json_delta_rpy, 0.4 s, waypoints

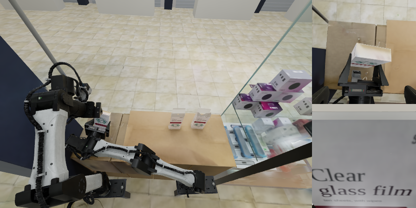R 312 278 161, 98 -14 -15, 18 95 25, 81. L 281 279 305, 47 -2 -88, -3 -100 1, 94. Camera -73 -13 803, 62 -3 -78, -3 -100 1

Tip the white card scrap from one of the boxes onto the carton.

{"right": {"position": {"x": -0.7, "y": -6.1, "z": 0.5}, "rotation": {"roll": -4.3, "pitch": -1.3, "yaw": -1.4}, "grip": 0.84}, "left": {"position": {"x": -0.1, "y": -0.1, "z": 0.1}}}
